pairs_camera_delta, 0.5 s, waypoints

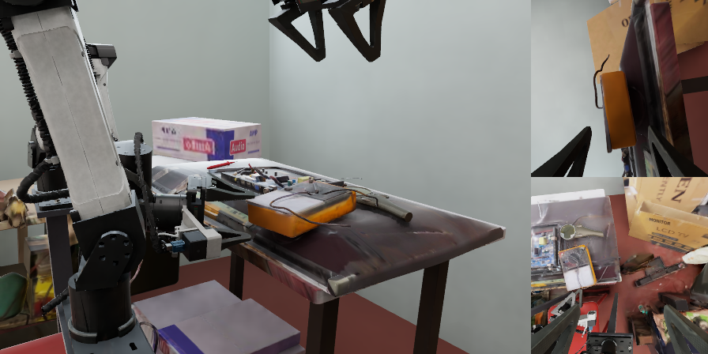R 88 -146 555, 43 79 43, 48 20 -85, 94. L -32 60 739, 99 5 14, -10 94 33, 66. Camera 296, 0 -97 -24

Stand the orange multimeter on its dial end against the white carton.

L: position x=+50 y=-3 z=+1 rotation rx=-4.6 ry=-2.5 rz=-4.5 grip=-1
